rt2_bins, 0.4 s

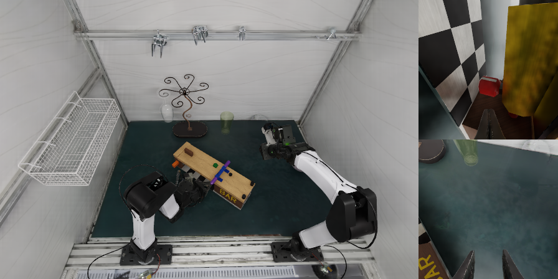R 397 -216 180, 61 17 -78, 25 -97 -1, 31. L 289 45 45, 64 -70 -32, 21 -24 95, 0. Camera -135 66 887, 64 -2 -76, -2 -100 1

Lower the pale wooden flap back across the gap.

0 128 128 128 128 128 128 169 141 127 124 128 128 129 255
